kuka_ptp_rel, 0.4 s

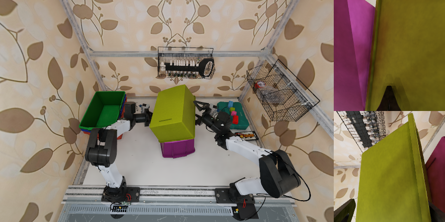R joints 22 81 42 40 -19 94, 387 -93 282, 76 65 3, -2 7 -100, 94. L joints -5 100 59 9 65 -61, 398 115 187, 26 -94 -22, 9 -20 97, 0. Camera -146 47 888, 65 2 -76, 1 -100 -1

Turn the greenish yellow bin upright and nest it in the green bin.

R: PTP_REL {A1 -0.21, A2 -0.05, A3 0.00, A4 0.01, A5 -0.21, A6 0.04}
R: GRIP(94.2)
L: PTP_REL {A1 0.18, A2 0.26, A3 0.32, A4 -0.43, A5 0.28, A6 0.29}
